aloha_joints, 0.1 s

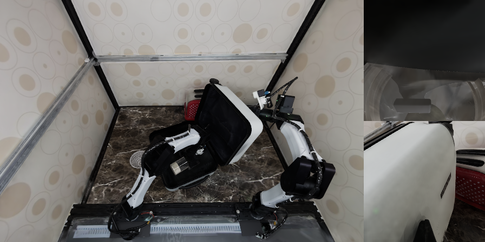R joints -14 89 81 -30 -65 -10, 403 -246 319, 53 80 -26, 69 -59 -41, 0. L joints -49 129 104 -81 -3 10, 250 37 47, -13 25 -96, -86 -52 -1, 86. Camera -131 69 870, 64 -1 -76, -1 -100 0
[-0.861, 2.249, 1.811, -1.418, -0.061, 0.181, 0.93, -0.252, 1.548, 1.411, -0.519, -1.130, -0.179, 0.00]

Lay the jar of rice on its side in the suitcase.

[-0.851, 2.151, 1.818, -1.515, -0.050, 0.189, 0.93, -0.237, 1.551, 1.408, -0.536, -1.153, -0.182, 0.00]
